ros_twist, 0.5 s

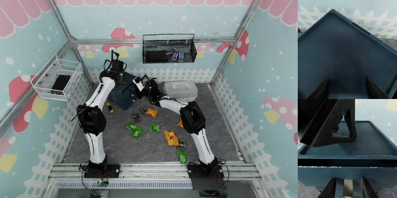R 494 142 195, 52 82 -23, 84 -54 0, 41. L 532 229 240, 67 6 -74, 10 -99 1, 59. Camera -136 30 859, 63 0 -78, 0 -100 0

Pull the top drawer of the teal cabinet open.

right_twist: {linear: {x: -0.003, y: 0.000, z: 0.000}, angular: {x: 0.00, y: 0.01, z: 0.02}}
right_gripper: {position: 0.035}
left_twist: {linear: {x: -0.001, y: 0.000, z: 0.000}, angular: {x: 0.00, y: 0.00, z: 0.00}}
left_gripper: {position: 0.058}
